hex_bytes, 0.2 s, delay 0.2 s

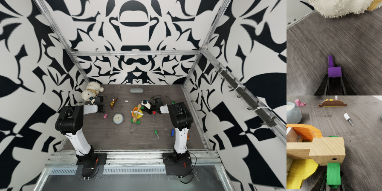R 4 775 456, -83 51 24, 28 0 96, 21. L -457 788 483, -52 71 47, 67 0 74, 19. Camera 801, 0 78 63, 100 -1 0

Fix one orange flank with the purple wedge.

8407C683290C7E5775FFF8288577417D67D3970FFF
